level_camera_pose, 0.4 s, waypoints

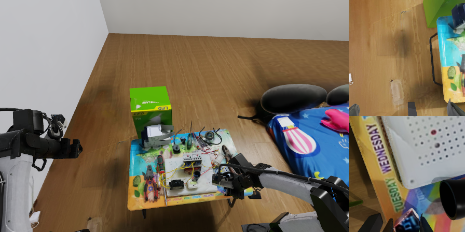R 230 868 312, -34 94 5, 20 2 98, 26. L -405 572 358, -2 88 48, 100 0 3, 92. Camera 887, -1 74 67, 100 2 0
R557717328466594505520502598026 L399643340498588548600500503092

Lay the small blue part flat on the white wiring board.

R547698334464593508520499598000
